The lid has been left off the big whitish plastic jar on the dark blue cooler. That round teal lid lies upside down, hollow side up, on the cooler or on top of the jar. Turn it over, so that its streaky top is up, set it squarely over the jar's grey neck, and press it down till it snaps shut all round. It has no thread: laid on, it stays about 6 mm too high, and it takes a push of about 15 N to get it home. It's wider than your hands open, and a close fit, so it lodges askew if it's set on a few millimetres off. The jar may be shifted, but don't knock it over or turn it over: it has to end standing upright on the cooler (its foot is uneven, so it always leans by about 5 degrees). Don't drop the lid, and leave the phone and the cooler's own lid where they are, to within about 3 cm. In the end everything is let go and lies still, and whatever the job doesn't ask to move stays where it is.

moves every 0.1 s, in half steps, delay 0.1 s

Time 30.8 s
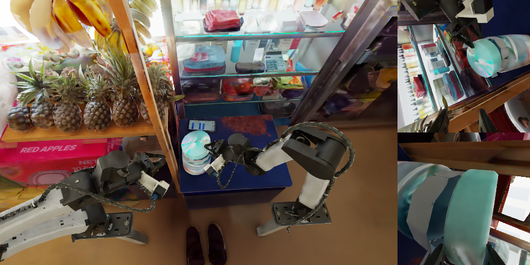C558 R505703355426550544455414523043 L466661324566549557460587470033

R509530496495500495500
R509524496495500495500
R509518496
R509516496495500497500
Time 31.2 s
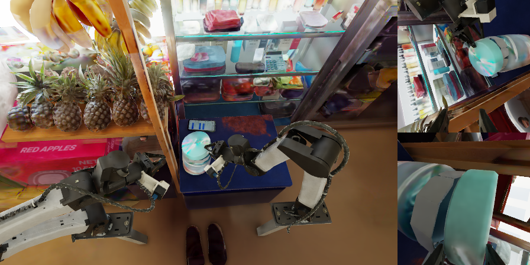C558 R505705355426550544455414523043 L466661324566549557460587470033

R509516496495500497500
R507516496495500497500
R509516496495500495500
R507516496495500495500
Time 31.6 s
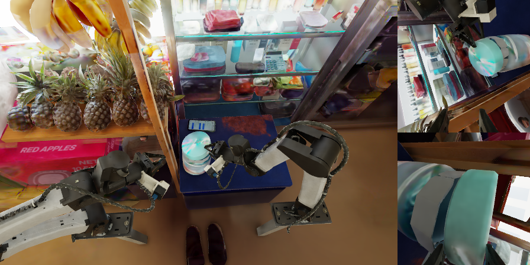C558 R505705355426550544455414523043 L466661324566549557460587470033

R507516496495500495500
R507514496495500495500
R507514496495500495500
R507512496
R505510495
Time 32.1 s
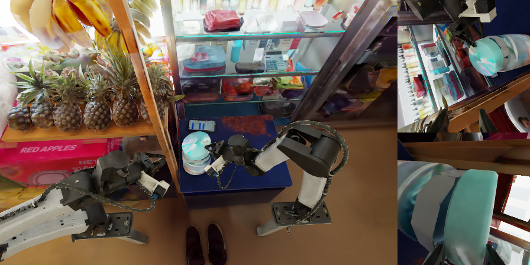C558 R505705355426551544455414524043 L466661324566549557460587470033

R505510495
R505510495
R505508497
R503508497
R503508497
R503508497
R503508497
R503508497
R503508497
R503508497
R503508497
R504508499
R504506499
R508500494499500498514
R513492491499500498513
R512480493501500502507
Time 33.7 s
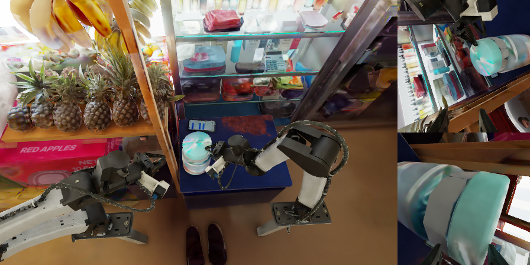C558 R506707354428554542452416526052 L466661324566549557460587470033

R508470500506500508500
R495452513513500515500
R474424531523502524500
R463412540528502529500
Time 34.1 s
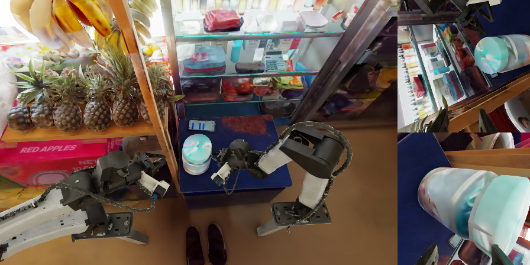C558 R513715348434567535443425534056 L466661324566549557460587470033

R461410542528502529500
R461412542528502529500
R461412542528502529500
R461418540528502529500
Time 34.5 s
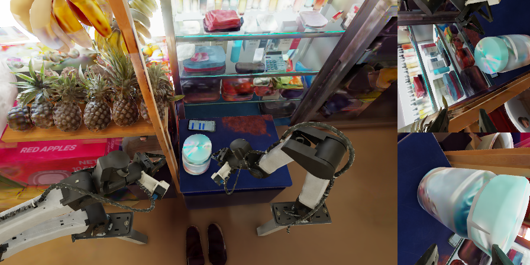C558 R513713348433565536444424533056 L466661324566549557460587470033

R466430537524502527500
R471442532521502522500
R475450527518502519500
R480458522515500516500
